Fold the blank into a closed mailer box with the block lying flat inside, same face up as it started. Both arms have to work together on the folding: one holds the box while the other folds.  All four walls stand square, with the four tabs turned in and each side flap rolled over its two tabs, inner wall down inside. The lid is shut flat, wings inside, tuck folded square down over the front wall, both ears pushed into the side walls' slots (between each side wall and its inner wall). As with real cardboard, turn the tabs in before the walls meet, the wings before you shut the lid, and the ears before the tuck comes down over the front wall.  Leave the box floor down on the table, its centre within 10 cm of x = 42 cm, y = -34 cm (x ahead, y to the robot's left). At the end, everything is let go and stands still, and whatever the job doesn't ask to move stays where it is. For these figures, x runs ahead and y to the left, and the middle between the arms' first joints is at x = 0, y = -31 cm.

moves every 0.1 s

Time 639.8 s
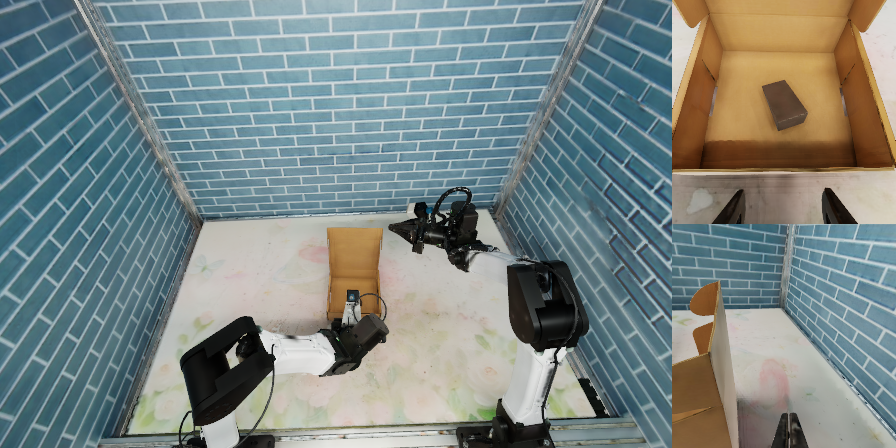C546 R535662400407513534532482593000 L509704352509565575600494494049

R502496485514487479500 L487522496497500508500
R502494485508490485500 L488519496497500507500
R502493486503493491500 L493511498498500505500
R502495487499495496500 L496504499
R502493489497496498500 L498501499
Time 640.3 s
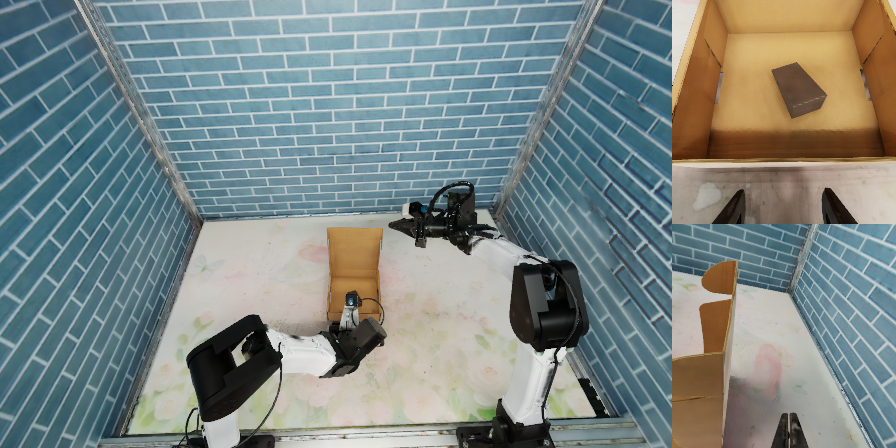C546 R535660400407524529521468592000 L506709351505567574600499494049

R501488493498497500500 L498501499
R501486495498498500500 L498501499
R501491493497498501500
R502495492497498501500
R502498492496498501500
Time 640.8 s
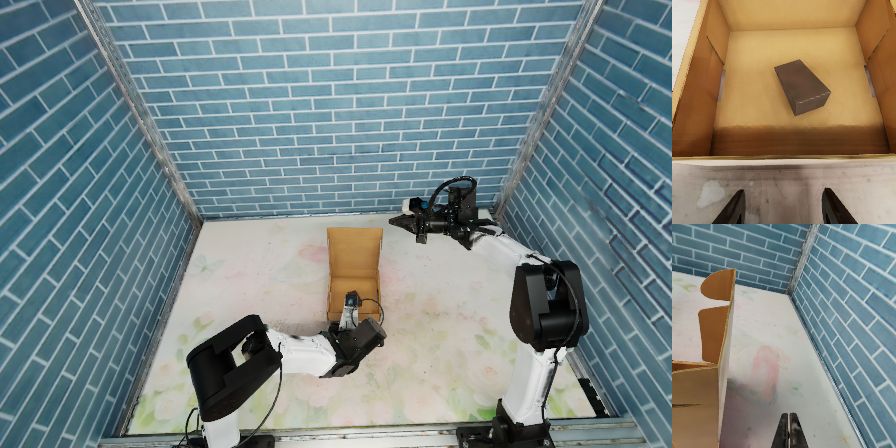C546 R535657401407524529520466592000 L506709351504568573600500494049

R501498492497498501500
R501498492497498501500
R502498492497498501500
R501497493497498501500
R501496494
